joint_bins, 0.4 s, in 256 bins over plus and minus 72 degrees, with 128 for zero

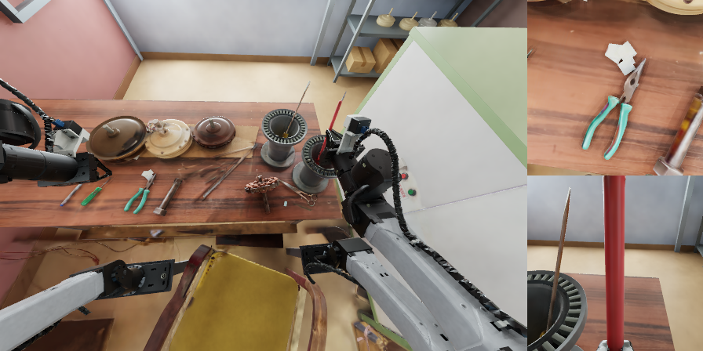R joints 3 52 19 28 0 0, 336 -296 230, 99 4 -10, 4 -100 0, 8. L joints 9 74 67 -64 1 4, 273 349 182, 32 3 -95, 9 -100 0, 29. Camera 53 -57 588, 41 -8 -91, -9 -99 5

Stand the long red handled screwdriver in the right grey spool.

128 128 128 128 128 128 0 128 128 128 128 128 128 81
